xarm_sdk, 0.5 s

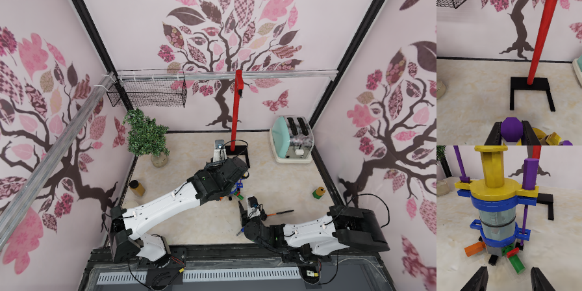R 187 -59 119, 93 25 -25, 26 -97 -1, 42. L 294 52 319, 92 2 -38, 2 -100 -1, 17. Camera -127 63 894, 65 -1 -76, -3 -100 -1
right.set_servo_cartesian([186.7, -58.9, 119.1, -177.4, -75.3, 12.4])
right.set_gripper_position(402)
left.set_servo_cartesian([293.7, 51.8, 319.4, -179.0, -67.5, 0.4])
left.set_gripper_position(168)

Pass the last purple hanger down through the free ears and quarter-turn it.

right.set_servo_cartesian([186.6, -58.9, 119.1, -177.3, -75.2, 12.3])
right.set_gripper_position(414)
left.set_servo_cartesian([294.7, 51.4, 305.4, -179.0, -67.5, 0.6])
left.set_gripper_position(0)
